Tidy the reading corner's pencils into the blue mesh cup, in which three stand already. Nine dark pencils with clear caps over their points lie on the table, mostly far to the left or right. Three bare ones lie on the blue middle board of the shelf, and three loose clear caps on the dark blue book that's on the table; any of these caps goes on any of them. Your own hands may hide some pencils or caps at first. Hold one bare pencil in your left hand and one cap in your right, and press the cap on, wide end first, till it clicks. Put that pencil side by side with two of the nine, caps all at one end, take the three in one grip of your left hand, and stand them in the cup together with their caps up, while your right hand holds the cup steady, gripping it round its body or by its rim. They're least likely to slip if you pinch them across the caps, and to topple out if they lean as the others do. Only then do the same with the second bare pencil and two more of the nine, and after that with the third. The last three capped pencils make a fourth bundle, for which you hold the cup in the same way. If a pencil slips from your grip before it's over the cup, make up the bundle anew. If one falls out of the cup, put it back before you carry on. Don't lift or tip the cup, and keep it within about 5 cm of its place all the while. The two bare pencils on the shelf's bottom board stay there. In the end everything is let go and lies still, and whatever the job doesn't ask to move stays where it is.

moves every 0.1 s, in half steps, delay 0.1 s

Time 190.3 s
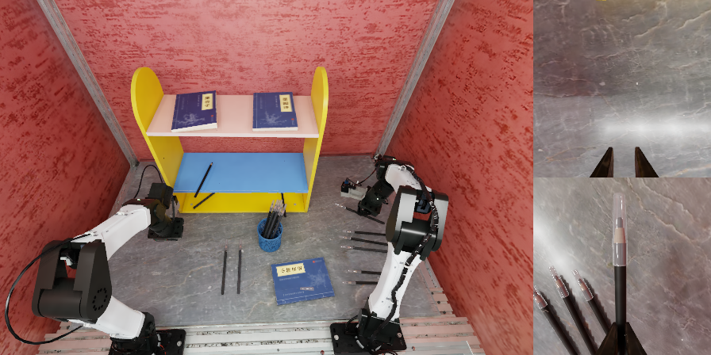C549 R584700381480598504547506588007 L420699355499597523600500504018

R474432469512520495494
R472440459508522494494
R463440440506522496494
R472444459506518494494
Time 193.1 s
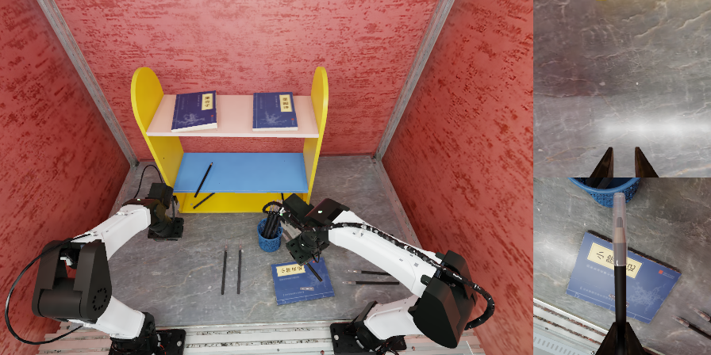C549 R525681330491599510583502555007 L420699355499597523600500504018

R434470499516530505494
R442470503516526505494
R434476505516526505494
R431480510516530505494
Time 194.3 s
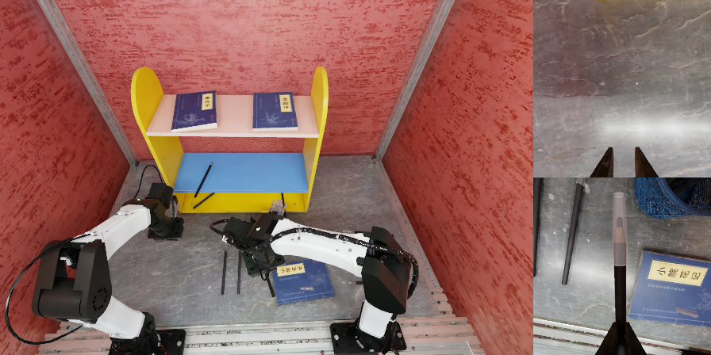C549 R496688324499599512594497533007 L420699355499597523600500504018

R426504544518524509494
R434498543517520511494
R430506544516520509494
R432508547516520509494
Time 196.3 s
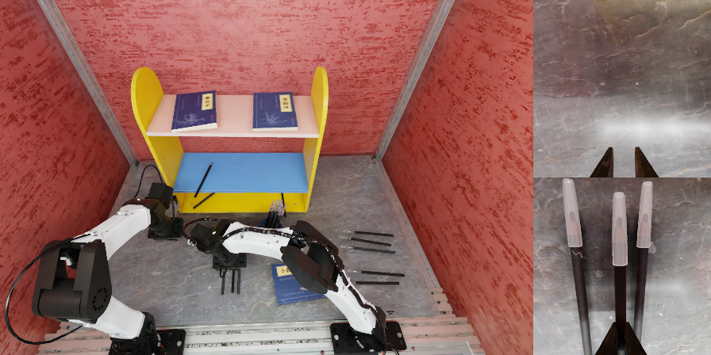C549 R472710334502599514600497506007 L420699355499597523600500504018

R485478521514504505494
R485476521514504505494
R485476521514504505494
R485478519514504505494
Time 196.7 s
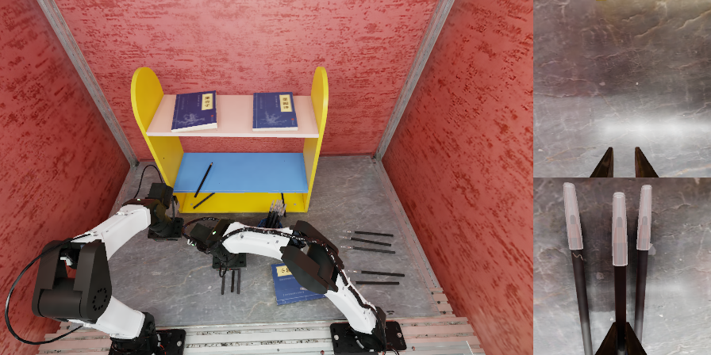C549 R471710335502599515600497506007 L420699355499597523600500504018

R489484513510502503494
R496490508
R498494504
hold
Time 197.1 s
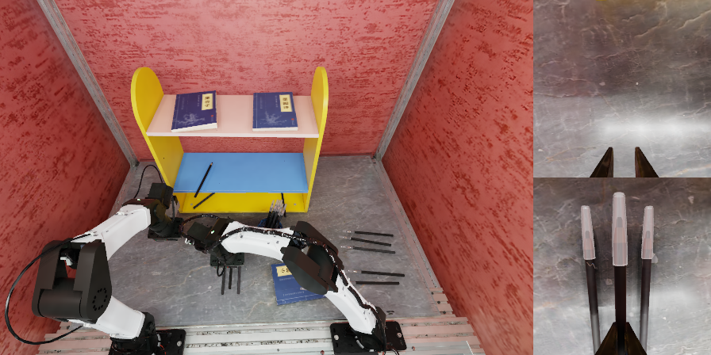C549 R470708337501598520600498504007 L420699355499597523600500504018

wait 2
R498510498
R498518498
R496524498
R500530496
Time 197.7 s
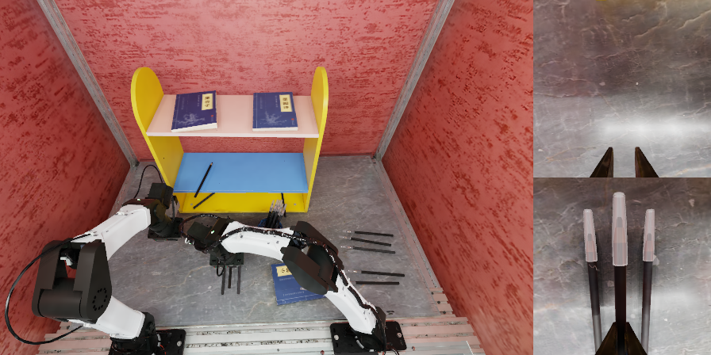C549 R469708337500598521600499504007 L420699355499597523600500504018

R504536494
R506538492
R508540492
R508538492
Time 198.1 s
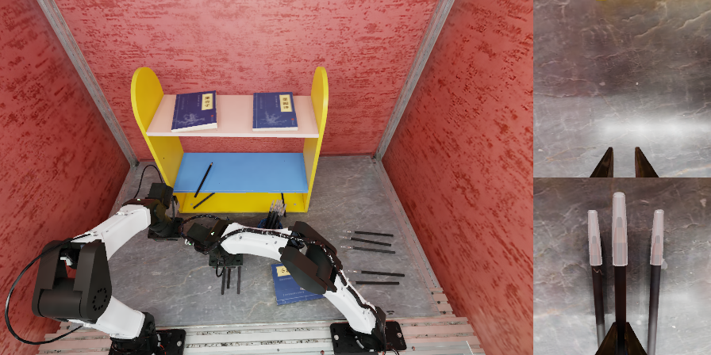C549 R468710338499598522600500504007 L420699355499597523600500504018

R510532493
R510526493
R510522493
R510520493
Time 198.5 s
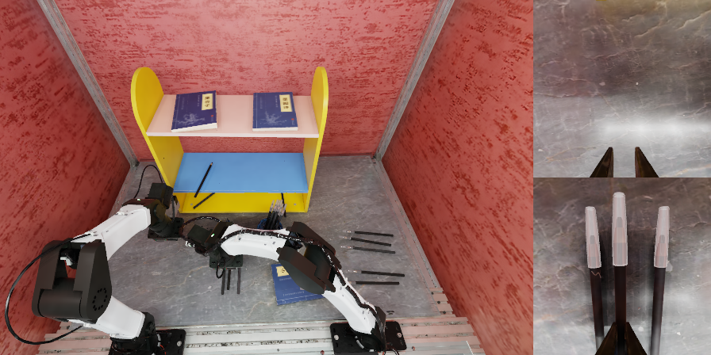C549 R468712338499598522600500504007 L420699355499597523600500504018

R512520493
R510518493
R506512494
R502506496
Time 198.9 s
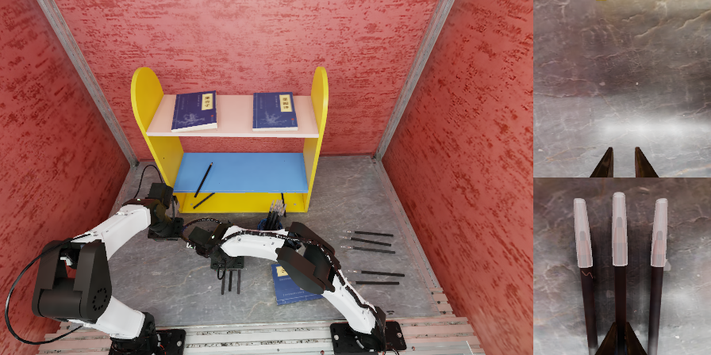C549 R469714337500598521600499504007 L420699355499597523600500504018

hold
hold
hold
hold
R500498500500500500514 L500500500500500500540
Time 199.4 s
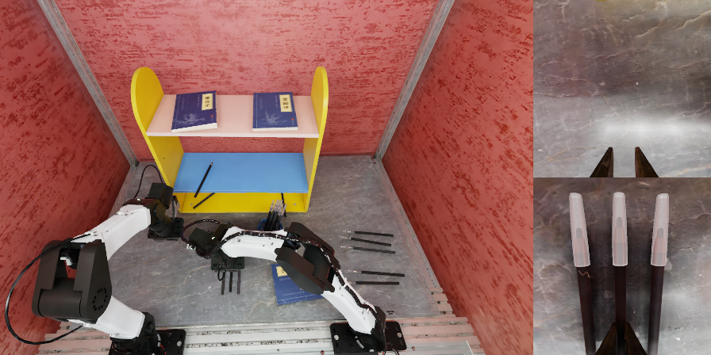C549 R469715337501598521600498504007 L420699355499597523600500504018

R500498500500500500513 L500500500500500500540
R500498500500500500510 L500500500500500500540
L500500500500500500522
L500500500500500500512
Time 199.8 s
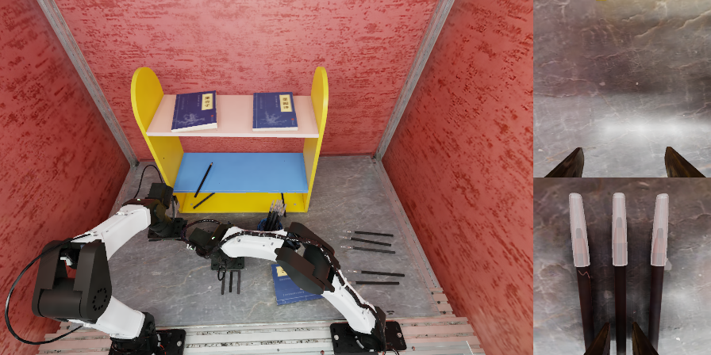C549 R469715337501598521600498504019 L420699355499597523600500504072

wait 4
R500488500
R500478500
R500468500500498502500
R498456500
R500428500507486510500
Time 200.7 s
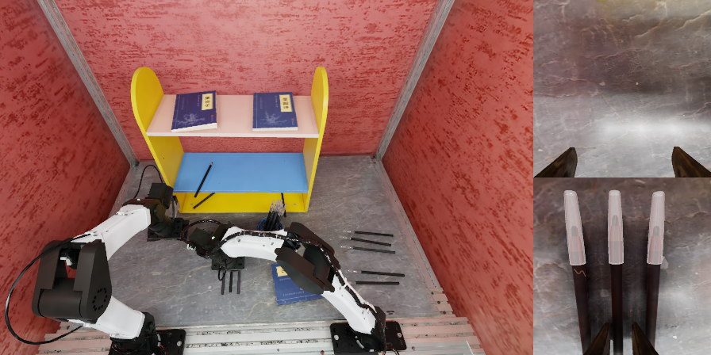C549 R470715336502598520600497504019 L420699355499597523600500504078

R504402498515476517500
R520386493521466523500
R528384491527458525500
R518414499523466521500
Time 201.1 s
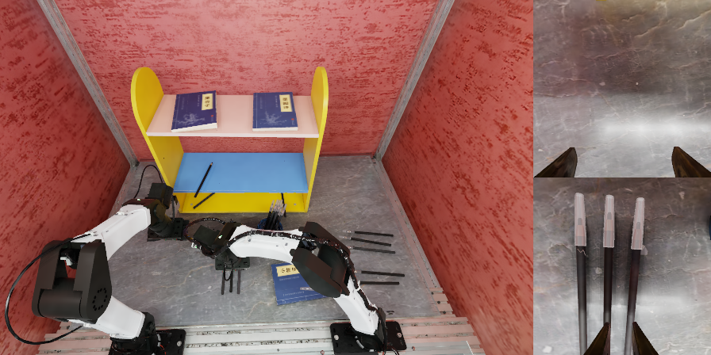C549 R474705334496597523599501513019 L420699355499597523600500504078

R520424503525464521500 L518502491
R524430501527462523500 L535502480498500500500
R526440499523468519500 L535504478
R522430509525468523500 L552510465494498500500
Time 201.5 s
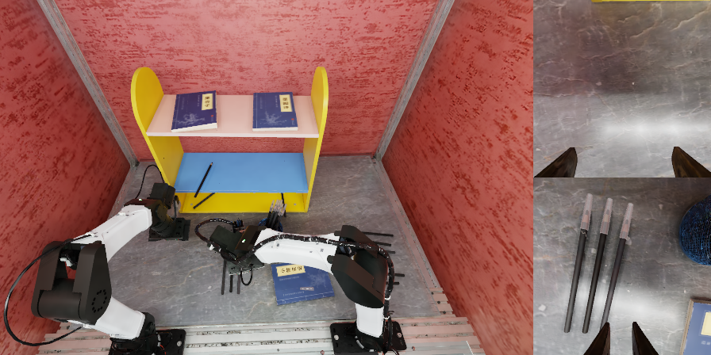C549 R481697332486595528596506528019 L422699355498597523600501504078

R515434519525470525500 L560516455490496499500
R529444516525468521500 L571518446488494501500
R539448522525468523500 L577518446486494501500
R539450526525466525500 L575518452486490501500
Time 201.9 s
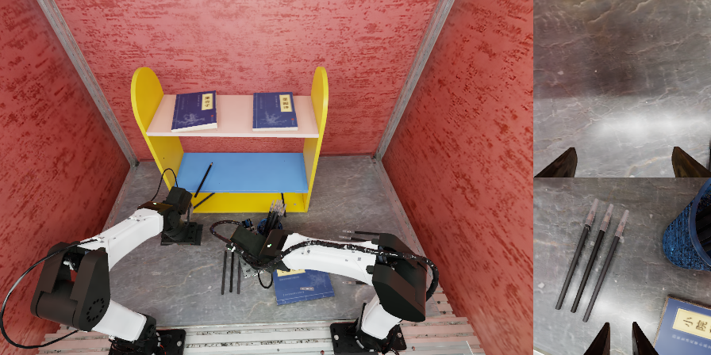C549 R489690330474590534590509543019 L434699351500598522600500500078

R539454528523464527500 L572518456486488501500
R515460523519470523500 L548518466488488503500
R515462523521466523500 L549516477488488503500
R525462523523462525500 L561512485488490503500
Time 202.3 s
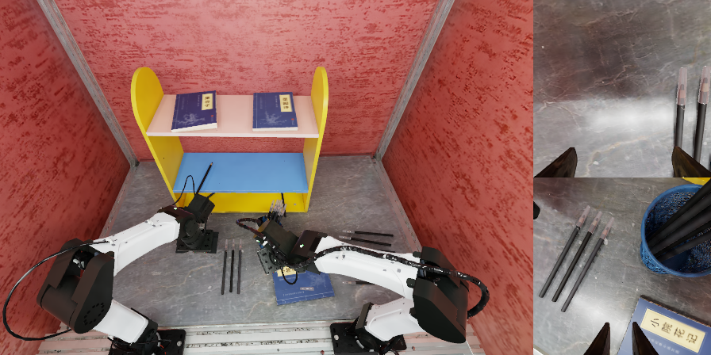C549 R499687333465586537584511554019 L446701345501598518600499500078

R537464524523464525500 L565512491490492503500
R541460530525460527500 L575514492488494503500
R533460530527454529500 L572516494488492503500
R529468528527456527500 L568514498488492503500
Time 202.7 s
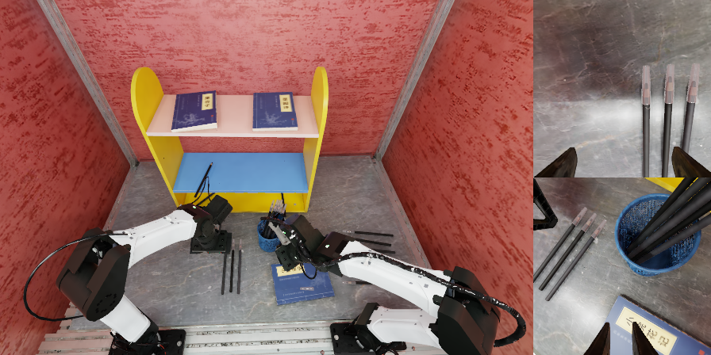C549 R509686336456582538577513562019 L456702344501599515600499500078

R529478530531450530500 L562514497488492503500
R526484535534444532500 L558514499488492503500
R511482529531452528500 L536514494488494505500
R502484530535448528500 L517514489490494505500
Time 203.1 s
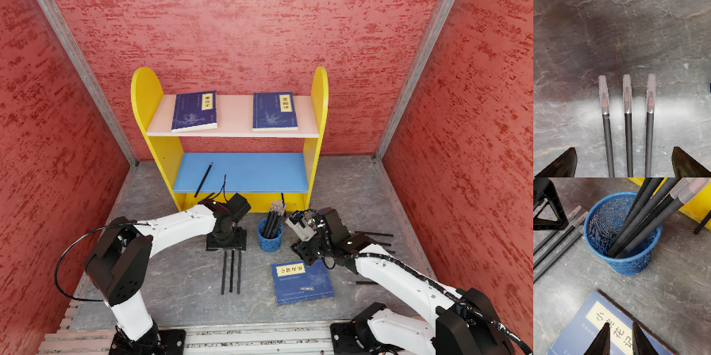C549 R520688342445576536568515572019 L468702347501599513600499502078

R498490534537444528500 L499512484490496505500
R508498536533452528500 L495512484492496506500
R504500534535454528500 L497510486492498504500
R493490528537452528500 L497510488492498504500
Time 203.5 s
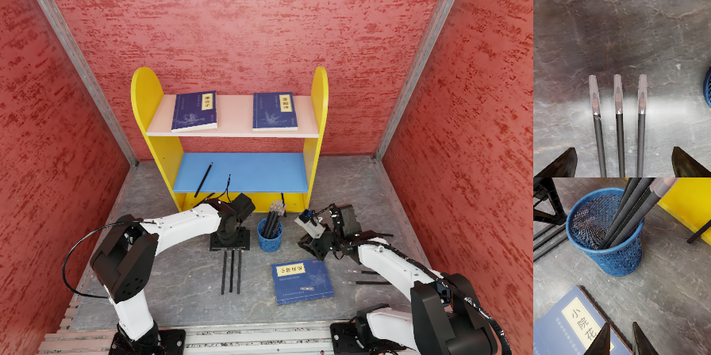C549 R526693348433568530553515583019 L471703347500599512600499504078

R493488526537456526500 L497510490492498504500
R495486524533462524500 L498508492
R483478521533466524500 L500502496
R477476521531470522500
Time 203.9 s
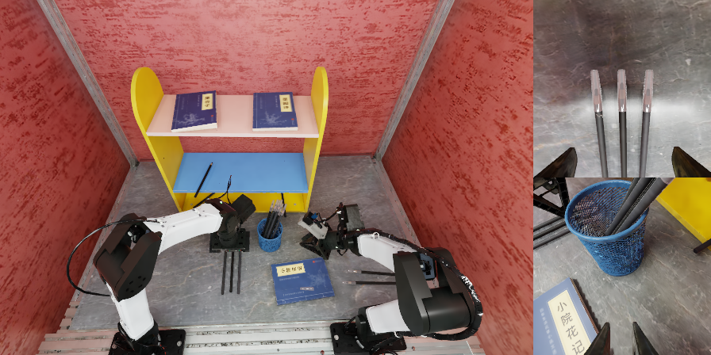C549 R528698350424561524539513591019 L470704346498600509600501505078

R473472523529474520500
R475472523527478519500
R475472523525480519500
R475476521523480519500
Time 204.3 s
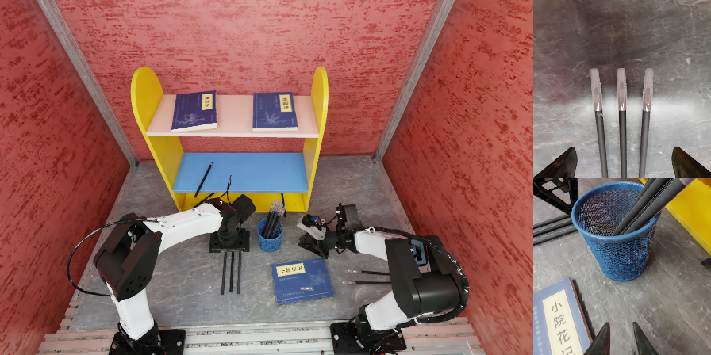C549 R526700351420557520530509595019 L470704346498600508600501505078

R479474519521482517500
R483468517519486515500
R487464515517490515500
R487466513515490513500
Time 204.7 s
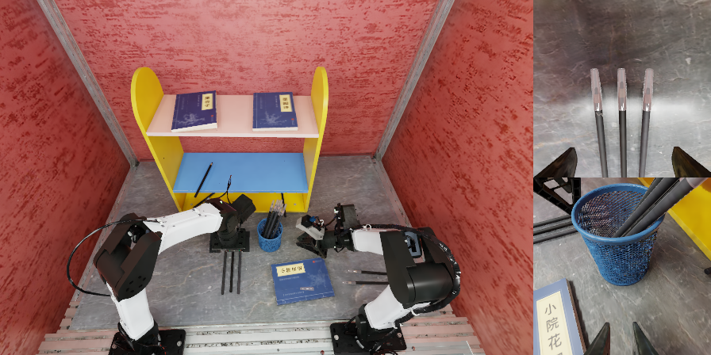C549 R525701352418554519526506596019 L470704346498600508600501505078

R487468511513492513500
R489468511513492513500
R491472510511492511500
R494480506508494508500
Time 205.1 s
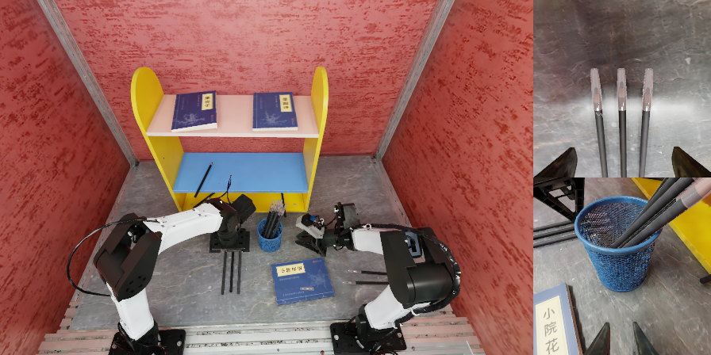C549 R524699353416552519525504597019 L470704346498600508600501505078

R496490502504496504500
hold
hold
hold
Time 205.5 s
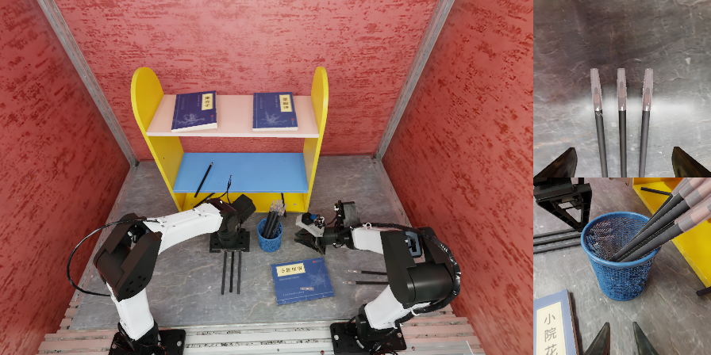C549 R523697354414548518521501598019 L470704346498600508600501505078

hold
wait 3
R502502500498502500540 L499512514496500500500
R502502500498502500540 L499524526492500500500
R502502500498502500540 L496538540486500499500
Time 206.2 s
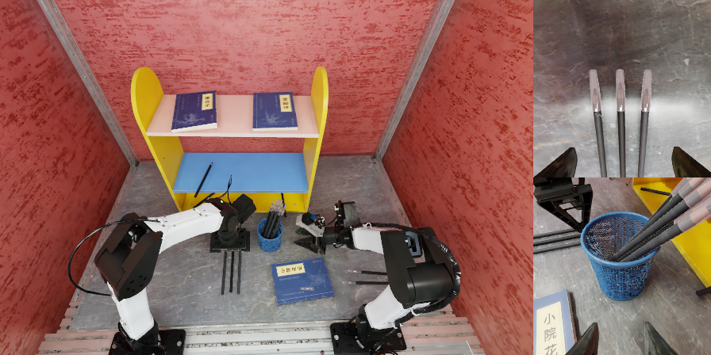C549 R523697354414547518521501598048 L471705346499600508600501505079

R500502498498500500535 L490546548482502499500
R484510501500500504526 L488542537484502499500
R468518506501500510508 L491536522488504499500
R449526509501502516500 L494528502492504500500
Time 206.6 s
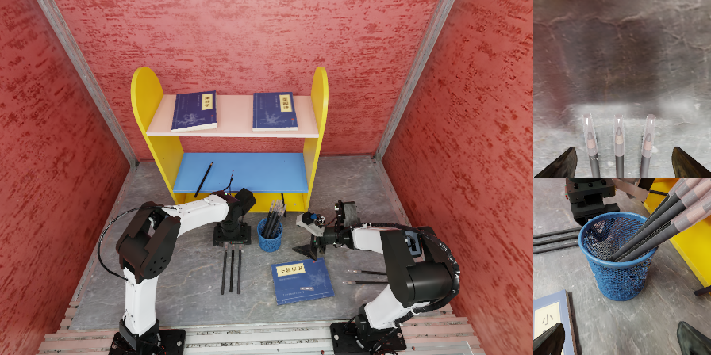C549 R523697355414547519522501598093 L470712354498600501600502506079

R440526507503500520500 L496524498
R445514511507502520500 L496522500
R451498520511502525500 L496516502
R457488520513504527500 L492514498
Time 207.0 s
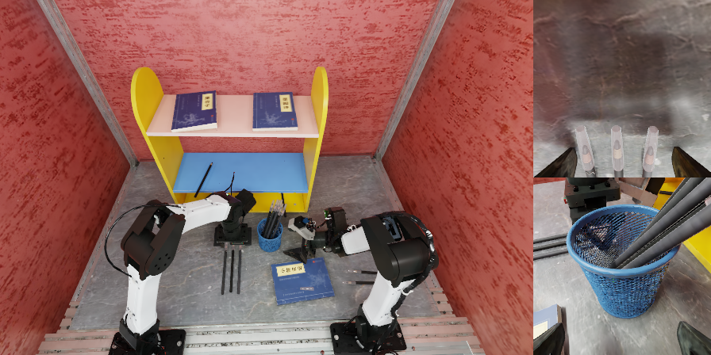C549 R515704355411541518521504598093 L471714354499600499600502505079

R461486514513502527500 L492512496
R470482506511500521500 L490512495
R474476507513500519500 L490512495
R476476505511500519500 L490512495
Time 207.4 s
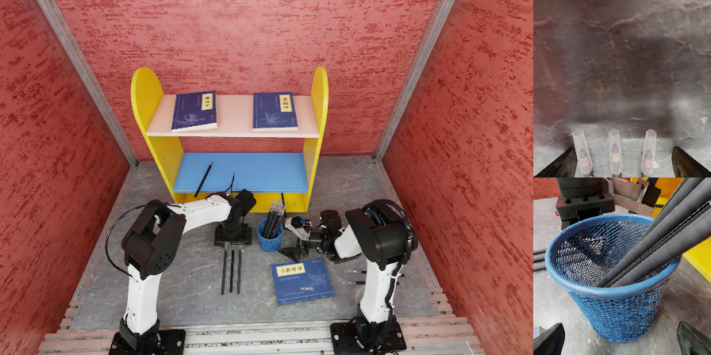C549 R510705358407532520523504597093 L471715355499600500600501505079

R474486501509500518500 L490512493
R474490497507498518500 L490510493
R476486497507500518500 L492508492
R482482499507500514500 L492508492
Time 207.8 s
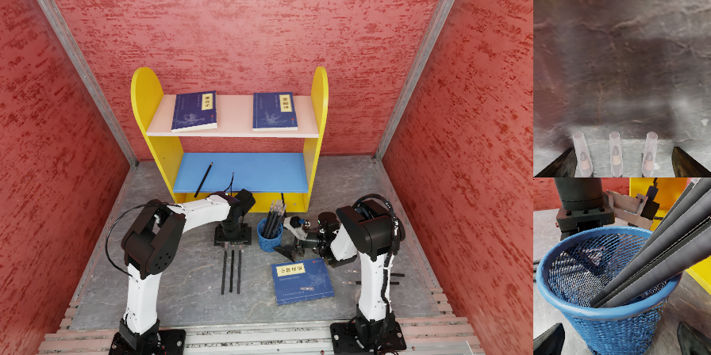C549 R507705359405524521523504597093 L471715355500600499600500505079

R486480499507500510500 L492508492
R490482497508500506500 L492508492
R492488496506500504500 L492508494
R494492496 L492508494
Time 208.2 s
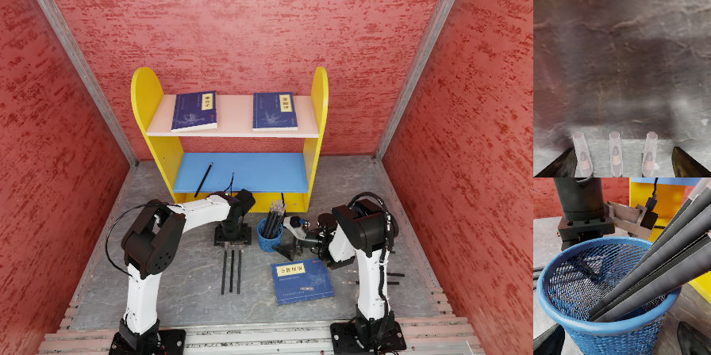C549 R506703359404520522523502597093 L471715355500600499600500504079

R494496494 L492508494
R496498494 L492508494
R498502496 L492508494
L492508494
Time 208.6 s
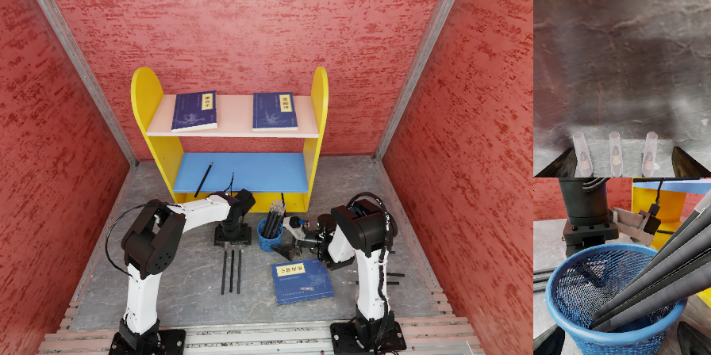C549 R505702358404518521522501598093 L471715355500600499600500504079

L492508494
L492508494
L492508494
L492508494
L492508494
R500502502500500500495 L492506494498500502495
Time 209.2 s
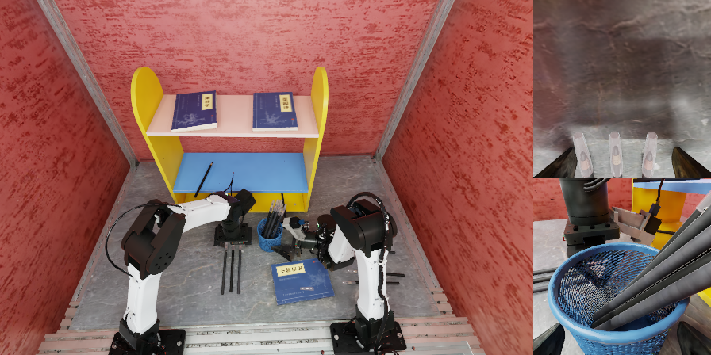C549 R505702358404518522522501598093 L471715355500600499600500504079

R500500502500500500495 L492502494498500502495
R500500500500500500491 L492502492498500502491
R500498502500500500491 L492502492498500502491
R500498502500500500491 L492502492498500502491
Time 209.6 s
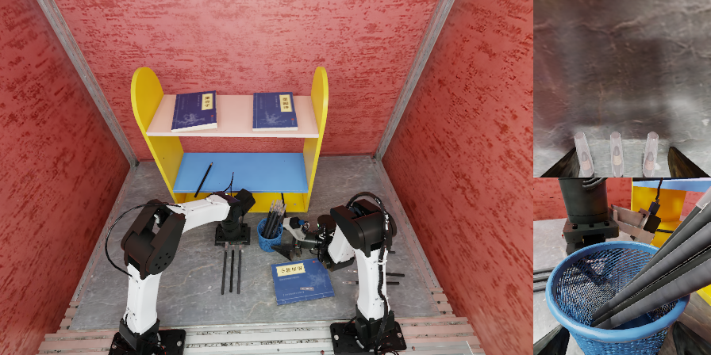C549 R505703358404518522522501597083 L471715355500600499600500504070

R500498502500500500491 L494502494498500502491
R500498502500500500491 L494502492498500502491
R500498500500500500495 L494502492498500502491
R500498502500500500495 L494502494498500502491
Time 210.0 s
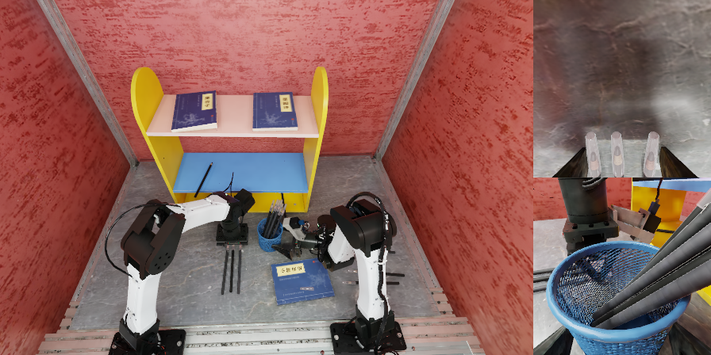C549 R505703358404518522522501597079 L470715355500600499600500504057

R500498502500500500495 L494502494498500502491
R500498500500500500506 L494502494498500502491
L494502494498500502491
L494502494498500502491
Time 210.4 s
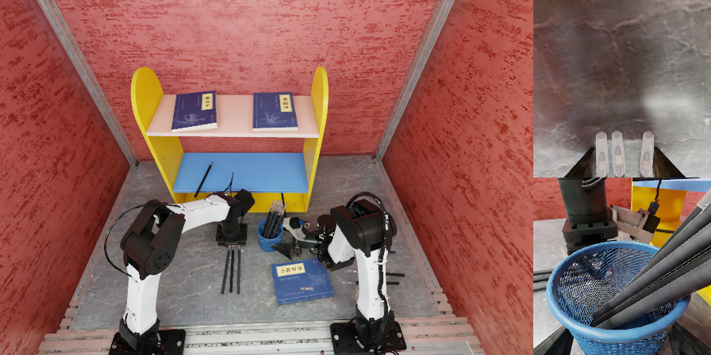C549 R505703358404518522522501597079 L470715355500600499600500504044

L496502494498500502491
L496502496498500502491
L496502496498500502491
L498502496498500502491
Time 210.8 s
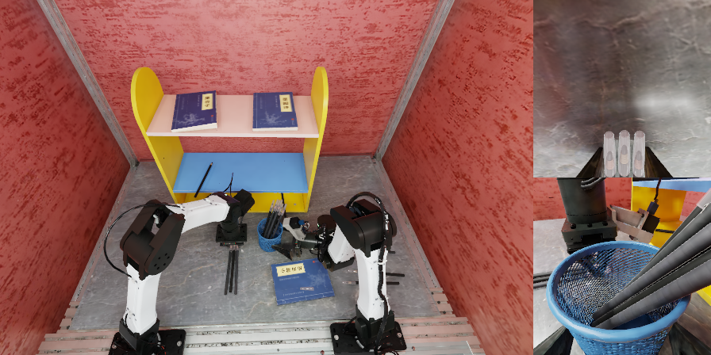C549 R505703358404518522522501597079 L470715354500600499600500504033

L498502496498500502491
L498502496498498502491
L498502496498498502491
L498502496498500502495
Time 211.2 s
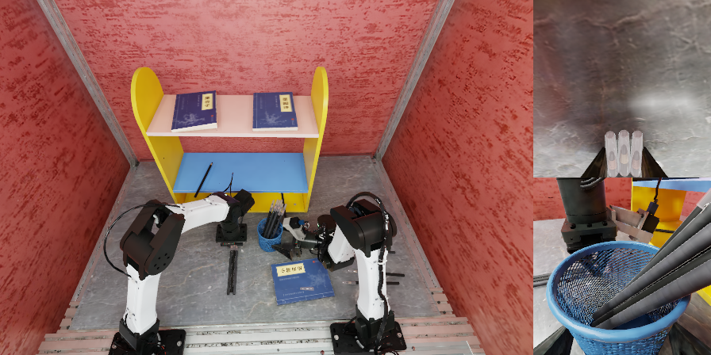C549 R505703358404518522522502597079 L470715354500600499600500504028

L498502496498500502495
L498502496498500502495
L498502496498500502506
L498502496
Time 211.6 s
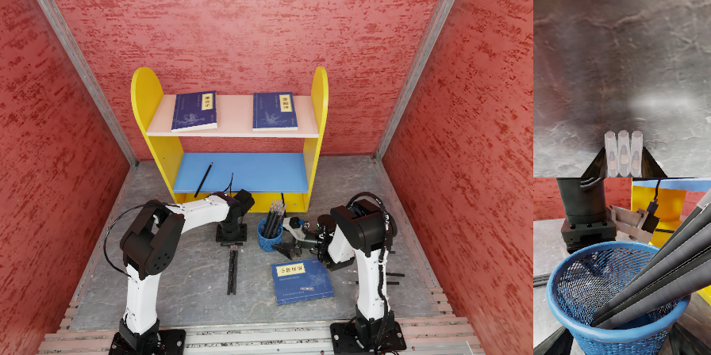C549 R505703358404518522522502597079 L470715354500600499600500504028

L498494496
L498486496496500502500
L498474496494500502500
L500464500494500500500
L506452508
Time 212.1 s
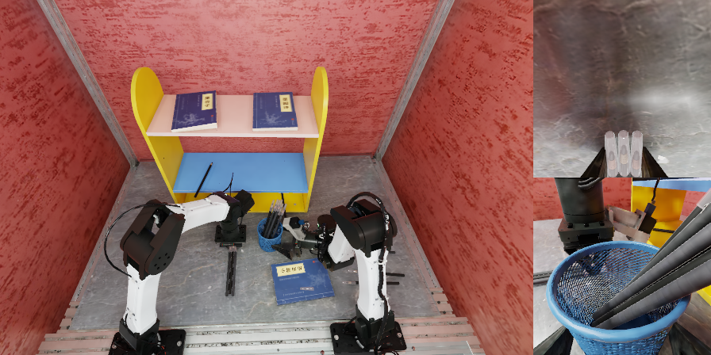C549 R505703358404518522522502597079 L469715352497600495600503504028

L511440519504500494500
L517428525510500493500
L519420525514500493500
L523414525518502491500
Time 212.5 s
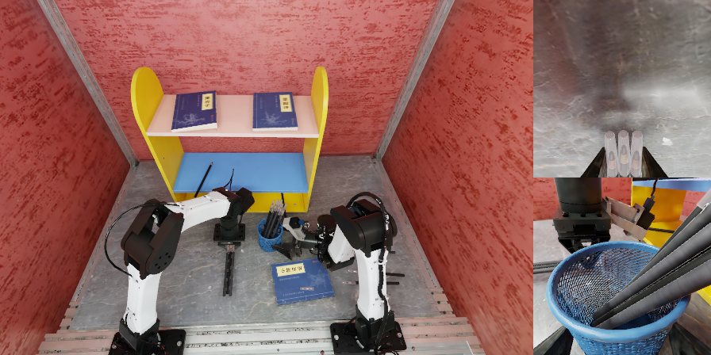C549 R505703358404518522522502597079 L468711351495599491600506504028

L529408528525504489500
L536402532531506486500
L542398534537508484500
L550396537541512482500
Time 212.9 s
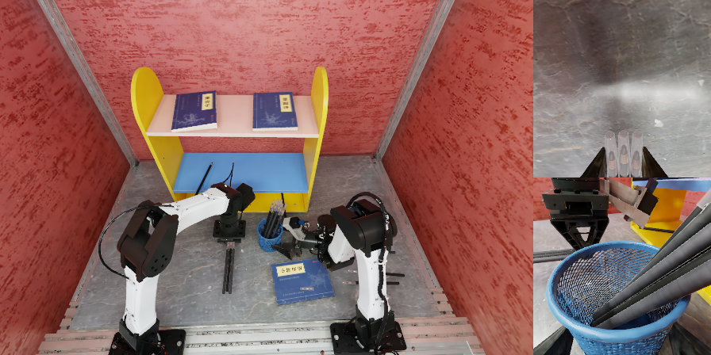C549 R505703358404518522522502597079 L469706351495600492600505503028

L554392541545512482500
L560388545549514480500
L566382549551516479500
L567378552553516477500
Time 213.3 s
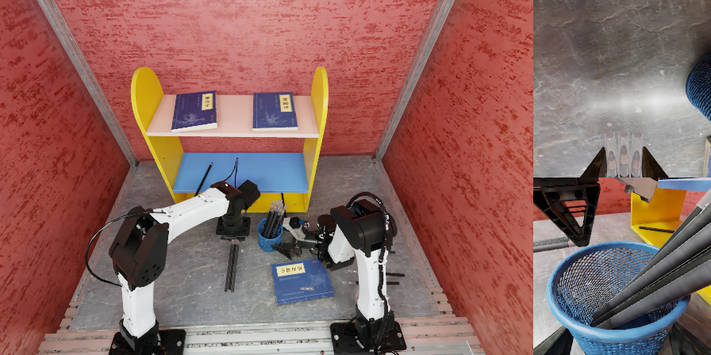C549 R505703358404518522522502597079 L474696352498600505600502496028

L569374554555518477500
L569372554555518477500
L569368552557518475500
L573362554559518473500
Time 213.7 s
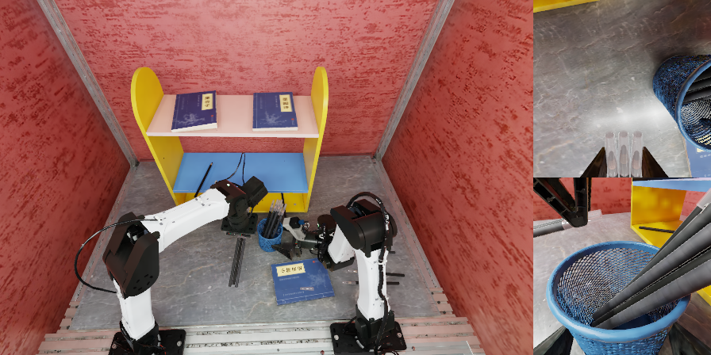C549 R505703358404518522522502597079 L481688354502598519599500487029

L575352552562518471500
L564370549553514475500
L568360550555516473500
L571348552560518471500
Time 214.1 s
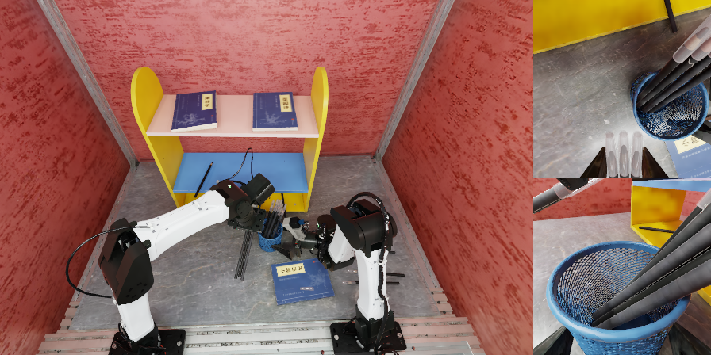C549 R505703358404518522522502597079 L488679356509594533597499478029

L564360547554514471500
L572342546560516467500
L554360541550510471500
L566342543556514469500
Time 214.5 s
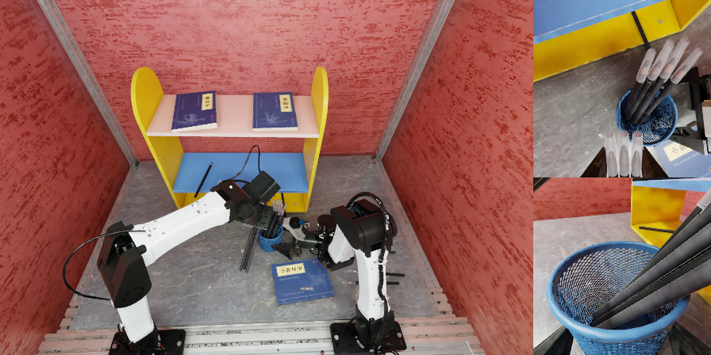C549 R505703358404518522522502597079 L494672358515589543595499469029

L554356539550510471500
L566342543556514467500
L552358537550510469500
L542366534544508468500
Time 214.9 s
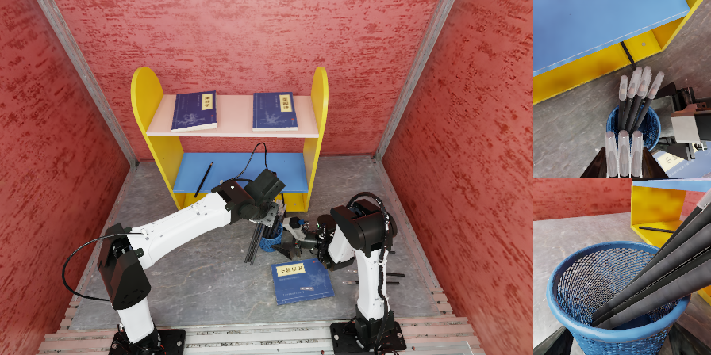C549 R505703358404518522522502597079 L500666361520583552593501463029

L552350537550512467500
L546354534546510466500
L541360530542506468500
L546364536548508464500
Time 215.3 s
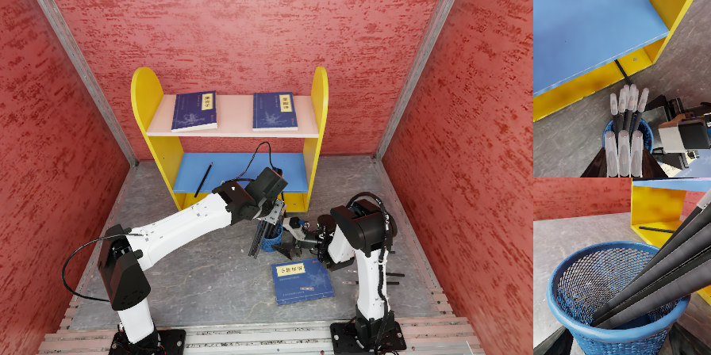C549 R505703358404518522522502597079 L503663363525579556591502458029

L550368545552512465500
L554372547554514463500
L544380538548510466500
L538386536546508466500
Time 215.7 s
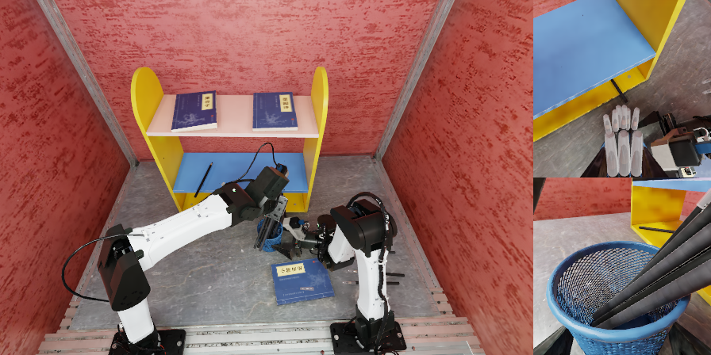C549 R505703358404518522522502597079 L508660366531572562588503453029

L534388534542508466500
L530394534540506468500
L530390532540508468500
L532390532540508468500
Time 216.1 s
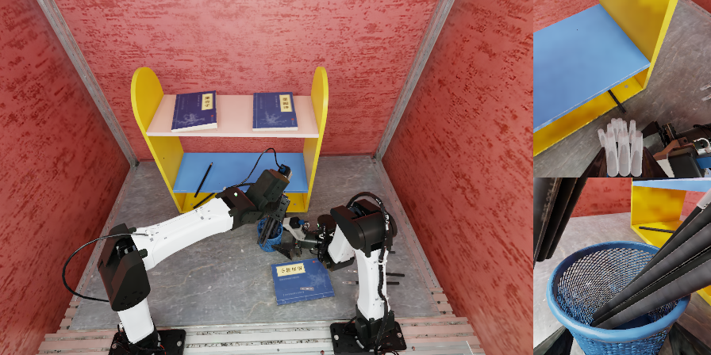C549 R505703358404518522522502597079 L510661368535567565586504450029

L530394532538508468500
L526394531536506468500
L523392529534504468500
L521390527532502468500
